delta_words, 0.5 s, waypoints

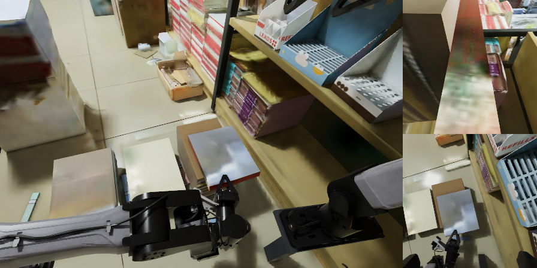R 203 104 390, -9 86 50, 99 3 13, 92. L 121 594 309, 3 0 100, 2 -100 0, 23. Camera 761, 6 76 65, 100 -8 0

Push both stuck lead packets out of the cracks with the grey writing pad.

R right 0 L right 2 up 48 ccw 1 close 23
